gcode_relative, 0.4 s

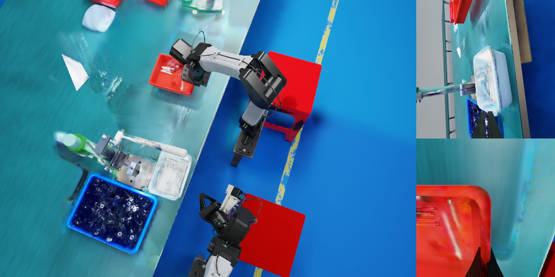R 274 -409 218, 15 -12 -98, -99 -6 -14, 6. L 85 4 269, 73 -51 -46, -49 9 -87, 5. Camera 47 53 1251, 9 -24 -97, -94 -35 0

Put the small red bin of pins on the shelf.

T1 G91 G1 X-8.5 Y-15.1 Z-0.5 A0.1 B0.2 C0.1 S0.0
T2 G91 G1 X0.0 Y0.0 Z0.0 A0.0 B0.0 C0.0 S5.3
